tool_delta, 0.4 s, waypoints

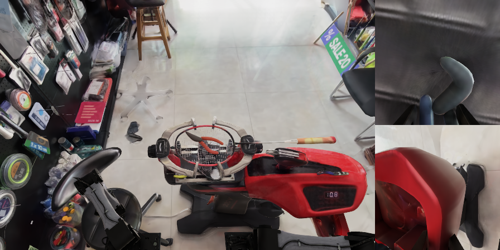R 655 1175 135, 17 78 60, -10 62 -78, 22. L -430 1333 253, -36 93 1, 11 3 99, 45. Camera 1902, -2 83 55, 100 2 0

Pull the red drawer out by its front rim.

R508553458501502500478 L514504478498503499455
